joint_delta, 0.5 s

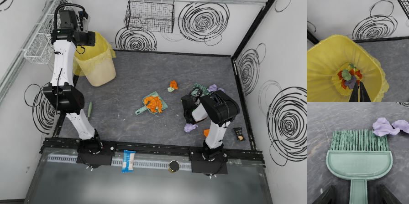R joints 27 106 22 40 43 35, 337 -263 13, 78 -37 -51, -44 -90 -1, 61. L joints 9 105 119 -57 11 9, 487 343 343, 74 -10 -67, -11 -99 3, 0. Camera -198 -13 945, 48 2 -88, 6 -100 1

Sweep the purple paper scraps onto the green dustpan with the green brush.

R499502500500505495499 L523531466530473504500
